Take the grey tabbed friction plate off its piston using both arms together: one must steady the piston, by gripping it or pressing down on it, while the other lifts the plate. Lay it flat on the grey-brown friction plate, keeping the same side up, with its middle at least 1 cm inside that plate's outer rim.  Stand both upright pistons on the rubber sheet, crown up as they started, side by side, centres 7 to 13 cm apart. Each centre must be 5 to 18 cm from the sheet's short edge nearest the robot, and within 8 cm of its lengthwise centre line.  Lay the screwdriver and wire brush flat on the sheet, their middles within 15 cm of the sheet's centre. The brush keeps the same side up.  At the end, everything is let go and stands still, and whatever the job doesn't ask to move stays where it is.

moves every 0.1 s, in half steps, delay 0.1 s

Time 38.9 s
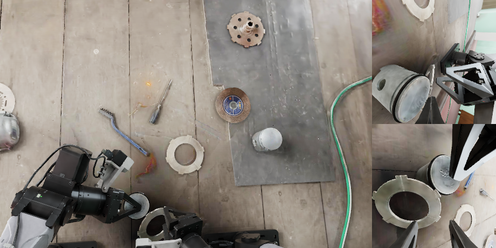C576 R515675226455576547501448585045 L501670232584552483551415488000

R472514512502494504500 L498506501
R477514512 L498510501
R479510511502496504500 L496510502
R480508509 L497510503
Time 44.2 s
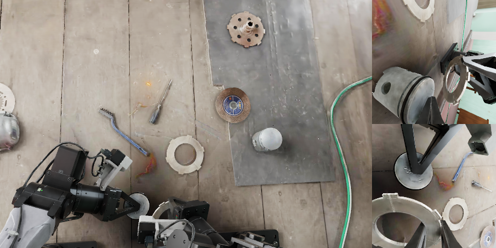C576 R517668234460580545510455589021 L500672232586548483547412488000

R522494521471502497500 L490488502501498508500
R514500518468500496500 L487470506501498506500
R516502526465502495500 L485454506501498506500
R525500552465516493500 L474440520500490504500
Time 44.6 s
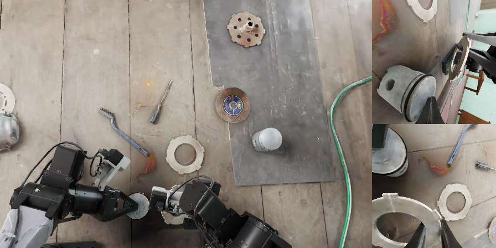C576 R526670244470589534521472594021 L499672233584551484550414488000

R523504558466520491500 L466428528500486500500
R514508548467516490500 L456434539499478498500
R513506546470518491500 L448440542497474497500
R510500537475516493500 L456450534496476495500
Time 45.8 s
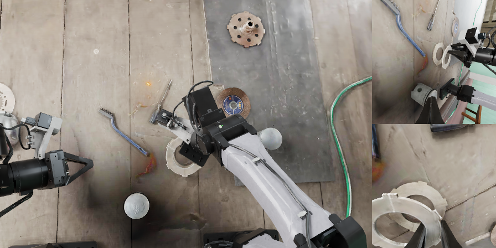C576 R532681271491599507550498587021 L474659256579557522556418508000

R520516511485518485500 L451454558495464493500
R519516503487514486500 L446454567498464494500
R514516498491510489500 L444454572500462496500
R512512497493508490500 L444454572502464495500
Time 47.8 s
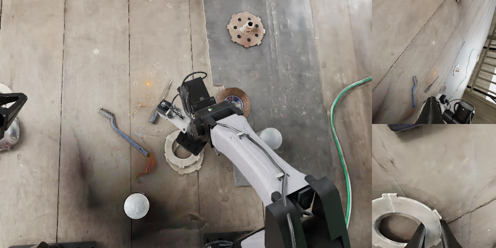C576 R533689276497600503557499582021 L440649290546562564535421551000

R514506481492504492500 L480458535511490500500
R512506482492504492500 L484458529511492500500
R512506482492502492500 L489460524511496500500
R512506482492502492500 L491460524511498500500
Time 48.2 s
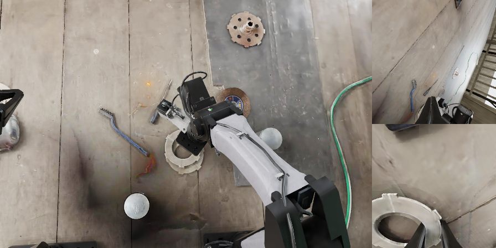C576 R533689276497600503558499582021 L439649291544562565533422552000

R512506482492502492500 L492460521511498500500
R514506481492502492500 L493462520511498500500
R512506482492502492500 L493462518511498500500
R512506482492502492500 L493462520511498500500
R512506482492502492500 L495462519511498500500
R512506482492502492500 L495462519513500499500
R512506482492502492500 L495462519513500499500
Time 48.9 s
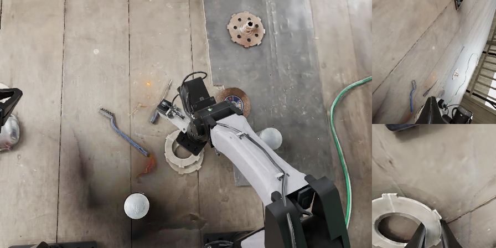C576 R533689276497600503558499582021 L438649292543562565533422553000

R512506482492502492500 L495462519513500499500
R513506484492502492500 L495462519513500499500
R513506484492502492500 L495462519513500499500
R513506484492500492500 L495462519511500500500
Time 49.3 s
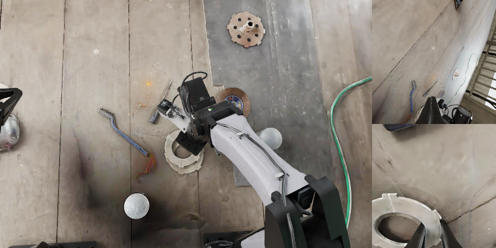C576 R533689276497600503559499581021 L438648292543562565533422553000

R513506484492500492500 L496466517510500498500
R513506484492500492500 L498474512508500499500
R513506484492500492500 L502484506505500496500
R514506483492500492500 L504486505
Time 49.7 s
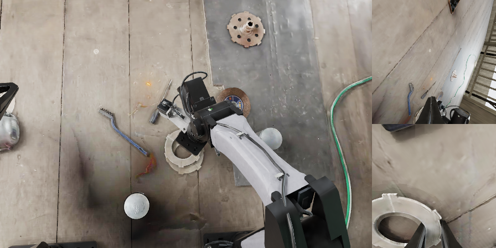C576 R533689276497600503559499581021 L437646294542561567534421551000

R515506485492500492500 L503486503
R513506484492500492500 L503486503
R513506484492498492500 L503486503
R513506484492498492500 L503486503
R513506484492500492500 L503486503
R513506484492498492500 L503488503
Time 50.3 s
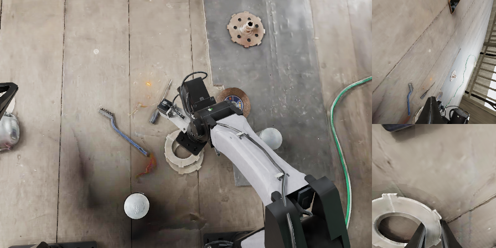C576 R533689276497600503559499580021 L437646294542561568533420551000

R513506484492500492500 L503488503
R513506486492500492500 L502490504
R514506483492500492500 L502490504
R513506484492498492500 L502490504
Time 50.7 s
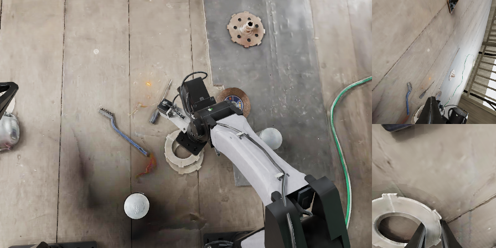C576 R533689276497600503559499580021 L437645294543559568532420550000

R513506484492498492516 L501492502
R513506484492498492516 L501492502
R512506482491498495510 L501492502
R508508477488498498500 L501492502
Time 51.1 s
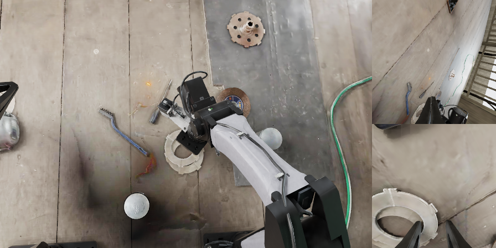C576 R534689277500600504559497580036 L437645294543559568532420550000

R506508478488498498500 L501492502
R503508477488498498500 L501492502
R503500477488498498500 L501494502
R503492477488498498500 L501496502
R503470477488498498500
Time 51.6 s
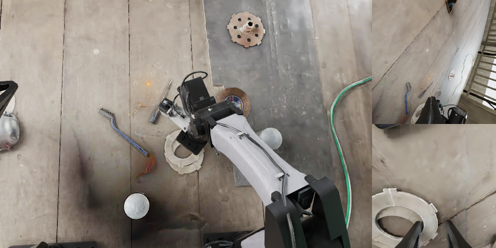C576 R534689277500600504559497580036 L437644294543559568532419549000

R502446475488498498500
R488418472494496502500
R473392477503494507500
R449382457507490512500
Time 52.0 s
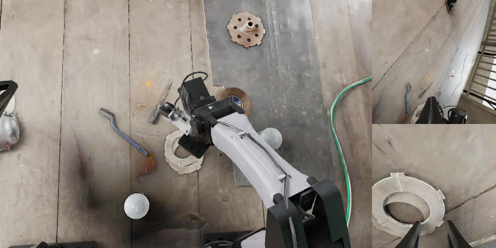C576 R536687273503600497559501580036 L437644294543559568532419549000

R431386436508488514500
R428408424506488515500
R433428424504490515500
R437440429504492515500
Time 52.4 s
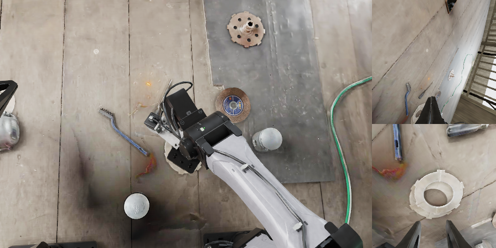C576 R526673264500600503552498585036 L437644294543559568532419549000

R436452427503494516500
R435458424501492517500
R436464423501492517500
R438472422501494517500
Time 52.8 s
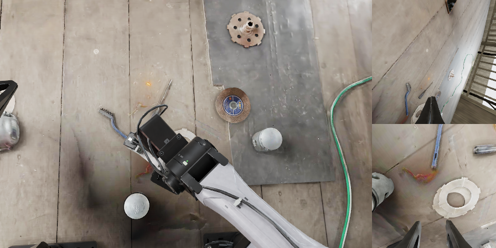C576 R517668256496600506547496588036 L437644294543559568532419549000

R440476421502494519500
R441478428502494519500
R451478451502498519500
R454482463502500521500
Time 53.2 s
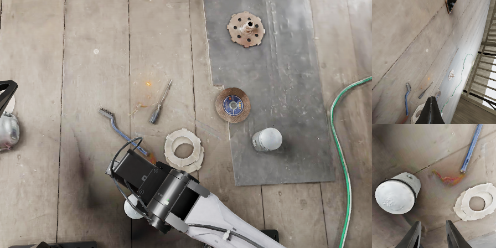C576 R509667242494600506540497592036 L437644294543559568532419549000

R457484471502500521500
R454486470502498521500
R456482473504496520500
R459482481504498520500
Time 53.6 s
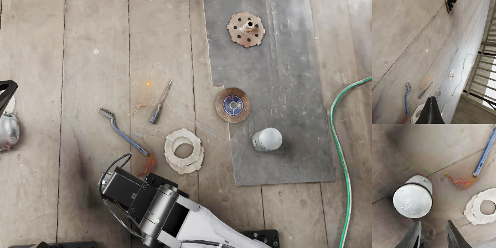C576 R506668237492600506539498592036 L437644294543559568532419549000

R464482483503498518500
R468484486502498519500
R468484486501496517500
R468486486503496516500
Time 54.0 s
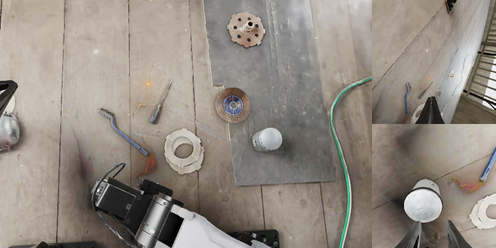C576 R502669234490599506538498592036 L437644294543559568532419549000

R468486486503496516500
R471486488502498514500
R476484495502498514500
R480484498502500514500
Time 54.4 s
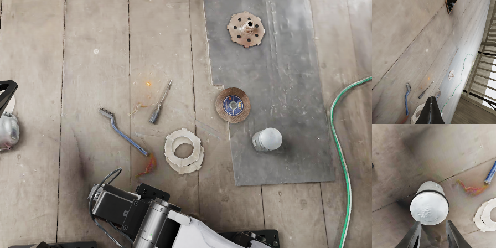C576 R501670232488599507537498593036 L437644294543559568532419549000

R480484498501498513500
R481484497501498513500
R480482498501498513500
R480482498501498513500
R480482498501498513500
R480482498501498513500
R480482498501498513500
R481482497501498513500
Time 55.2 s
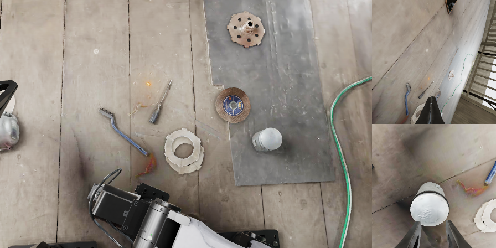C576 R500670233488599507537498593036 L437644294543559568532419549000

R484482498500498511500
R488484498501498508500
R491488499501500506500
R493488499501500506500
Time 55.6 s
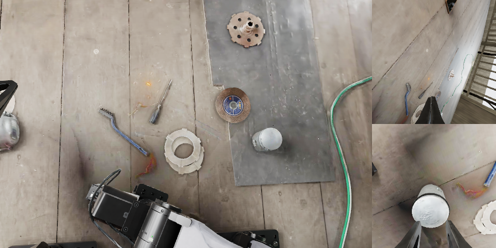C576 R499669233485599508537498593036 L437644294543559568532419549000

R491488499501500506500
R493488499501498506500
R493488499501498506500
R493488499501498506500
R493488499
R493488499
R495490498
R495492498
R495492498
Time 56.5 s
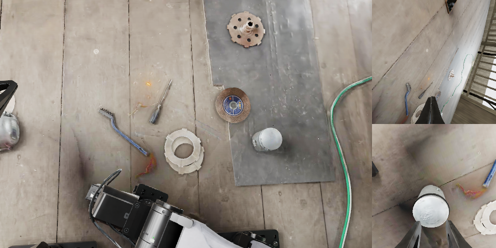C576 R499669233484598508537498593036 L437644294543559568532419549000

R495492498
R495492498499498503540
R495494498499498503540
R495496498499498503536
R495496498499498503517
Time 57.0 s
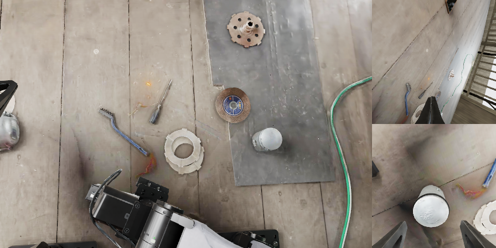C576 R499668233484598508537498593079 L437644294543559568532419549000

R495496498499498503508
R495496498
R495496498
R496496500
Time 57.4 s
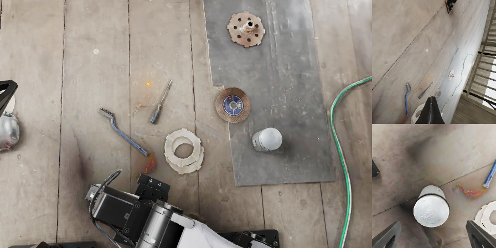C576 R499668233484598508537499593091 L437644294543559568532419549000

R496500500
R496506502
R496522500
R496538500
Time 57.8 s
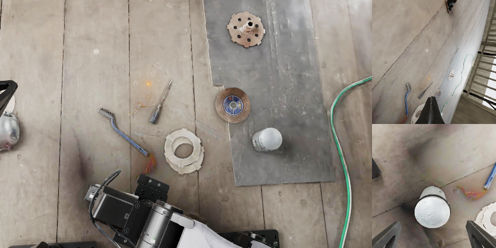C576 R498668232483598508537499593091 L437644294543559568532419549000

R501540497
R501544497
R500544500
R502548499
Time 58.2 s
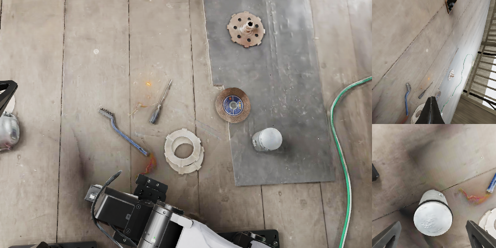C576 R497671232481598508537499593091 L437644294543559568532419549000

R504548498497500493500
R504542498497500493500
R504540498497500493500
R506540498497500493500
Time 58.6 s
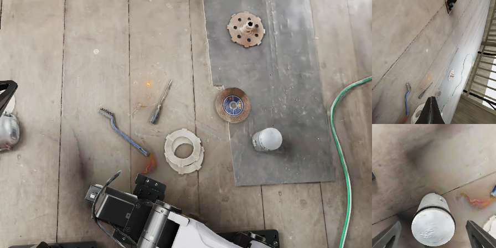C576 R496674233479597509537499593091 L437644294543559568532419549000

R509544496497500493500
R511540495496500491500
R509536496496500491500
R507534497497500493500
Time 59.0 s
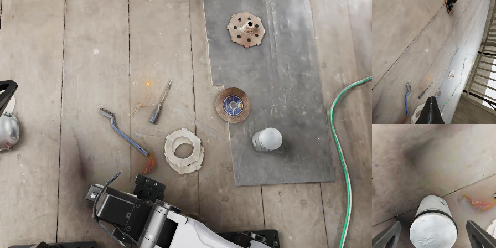C576 R496677233479597509537499593091 L437644294543559568532419549000

R509532496497500493500
R511530495496500491500
R511528495496500491500
R511528495496500491500
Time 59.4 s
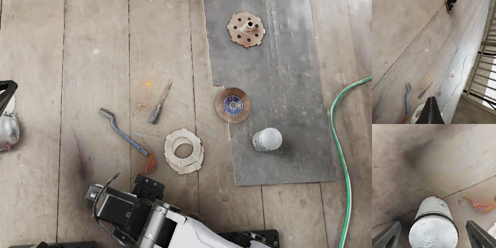C576 R496677233478597509537500593091 L437644294543559568532419549000

R512526497496500491500
R512528497496500491500
R514528496496500491500
R512528497498500490500
R514528496498500490500
R514528496498500490500
R514528496498500490500
R514528496498500490500
R514528496498500490500
R513524499496500491500
R509514501498500494500
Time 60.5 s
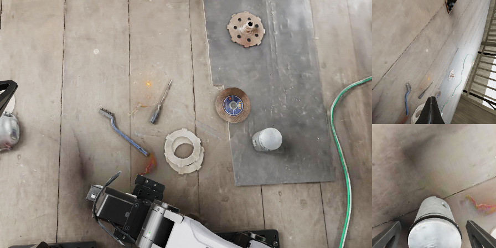C576 R497680232481598508536500593091 L437644294543559568532419549000

R505504502
hold
hold
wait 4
R502500499500500500460
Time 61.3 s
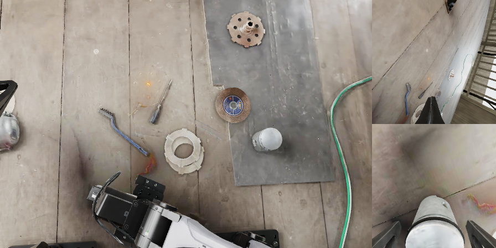C576 R497681232482598507536500593091 L437644294543559569532419549000

R500500500500500500460
R500500500500500500460
R500500500500500500460
R500500500500500500460
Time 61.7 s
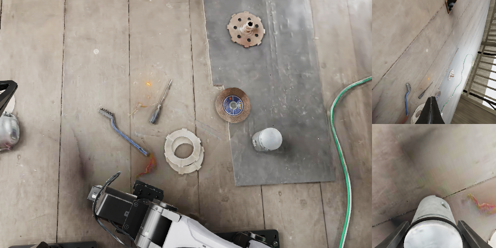C576 R497681232482598507536500593067 L437644294543559569532419549000

R500500500500500500460
R500494500
R500486500
R500468500
R502450499
R514426507501502502490
R524404516502504504490
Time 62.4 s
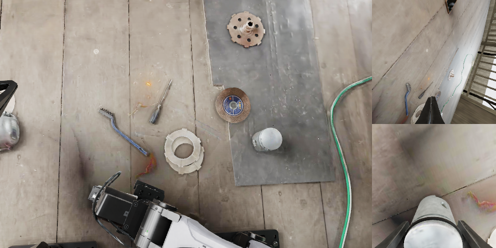C576 R498680232484598507536500593067 L437644294543559569532419549000

R544402527502508506490
R561412530502510506490
R570430526501508502490
R575442522500508500490
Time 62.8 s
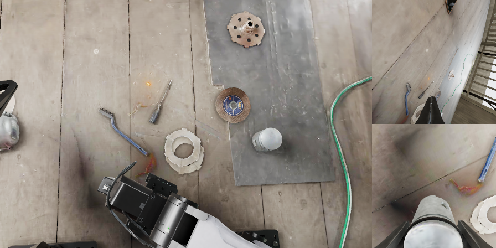C576 R505669236483598509541499591067 L437644294543559569532419549000

R579452522500506500490
R584456523499506503490
R566466513
R569474508497502499490
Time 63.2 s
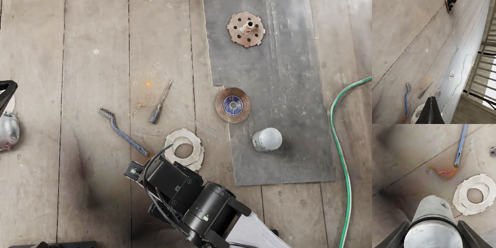C576 R516663243482598511548499588067 L437644294543559569532419549000

R571476509497502499490
R584474514497506499490
R568476510
R566478506498500501490
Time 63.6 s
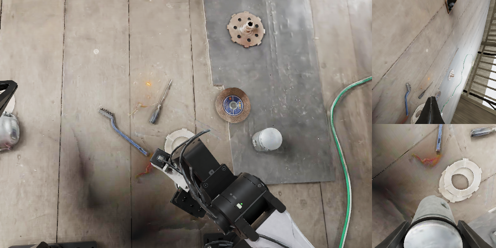C576 R528660247484598512553499585067 L437644294543559569532419549000

R569480508496500502490
R580476514497504503490
R560476507
R555476507501496502490
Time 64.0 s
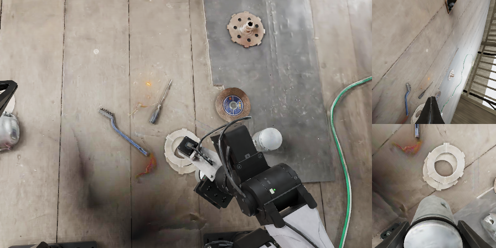C576 R540659251485598511559499581067 L437644294543559569532419549000

R559472510502496504490
R571468519502502506490
R555468516
R548466521504496505490
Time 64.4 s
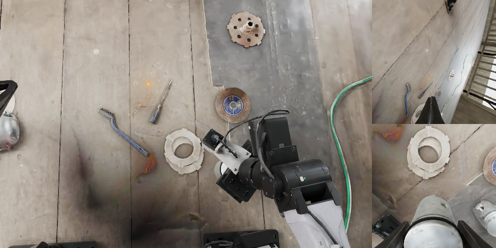C576 R552659254486598511563500578067 L437644294543559569532419549000

R553468523502498504490
R566470528502502504490
R551472522
R548472521502498504490
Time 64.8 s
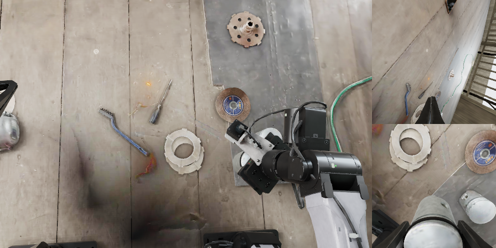C576 R563657258487598512567500575067 L437644294543559569532419549000

R554472525502500506490
R569472529502504506490
R553476523
R549476523503500503490
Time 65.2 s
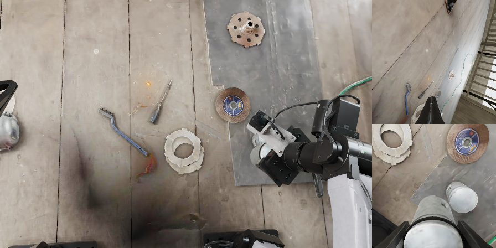C576 R574656262487598512570500572067 L437644294543559569532419549000

R553476527504502505490
R569476534504506505490
R555478526503504503490
R552480525503504503490
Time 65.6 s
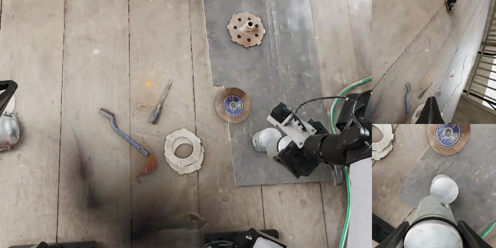C576 R583656266487598513572500569067 L437644294543559569532419549000

R557480530504504505490
R570482537504508505490
R558484527503506503490
R550494526503504503490
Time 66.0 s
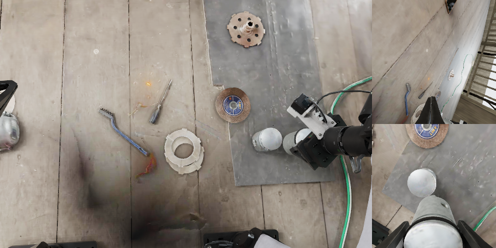C576 R596657271488598513576501565067 L437644294543559569532419549000

R554500529505504502490
R557504532505506502490
R555524531507506501490
R543540529509504501490
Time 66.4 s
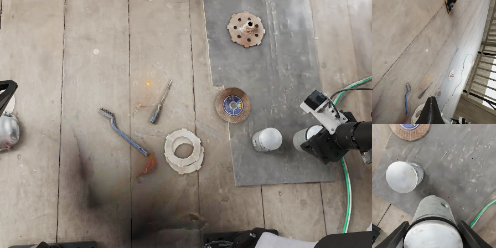C576 R603659273487598512578503563067 L437644294543559569532419549000

R528530525509502501490
R514542518507502501490
R502546510
R497548508
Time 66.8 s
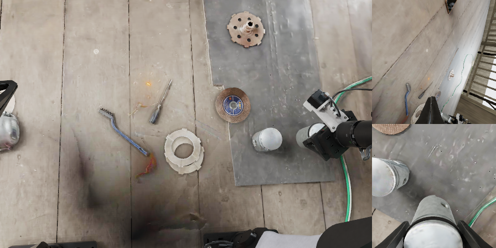C576 R609666276488598514579501561067 L437644294543559569532419549000

R499542509
R501534513
R501528513
R500522511
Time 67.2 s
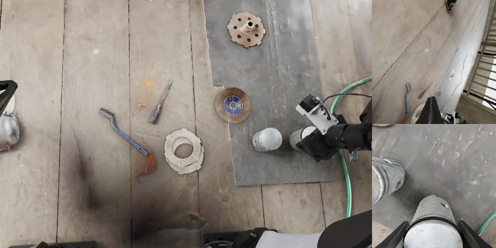C576 R609674275488598514579501561067 L437644294543559569532419549000

R499520509
R499518507
R498518505
R496514506
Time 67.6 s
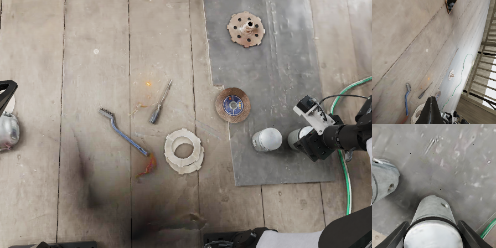C576 R609678276489598514579500561067 L437644294543559569532419549000

R496512506
R495512504
R494512502
R494512502
R494512502
R494512502
R494512502
R494512502
R494512501
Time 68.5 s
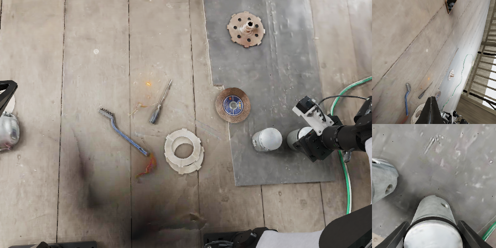C576 R609678276489598515579500561067 L437644294543559569532419549000

R494512501
R494512502500500504525
R494510502500500504525
R494510501500500504521
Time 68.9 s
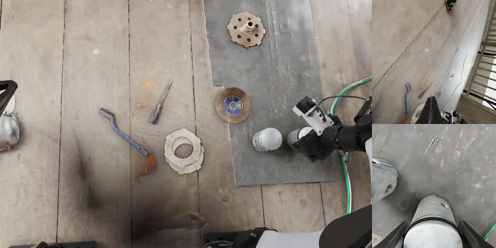C576 R609679276489598515579499561080 L437644294543559569532419549000

R493504499
R493502499
R493500499
R493490499
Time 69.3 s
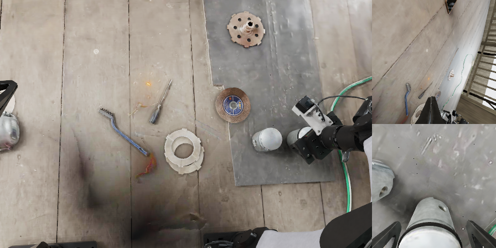C576 R610680277489598516579499561091 L437644294543559569532419549000

R493480499
R493454499
R493428499
R478406499
R460394498499498503500
